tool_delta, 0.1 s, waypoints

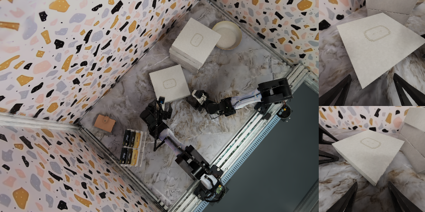R 187 1132 242, -75 43 50, 54 -2 84, 66. L 14 1135 198, 20 59 78, 97 -2 -23, 91. Camera 1164, 0 99 16, 100 0 0

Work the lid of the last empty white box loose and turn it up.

R503493502502500502499 L499499501499500501501
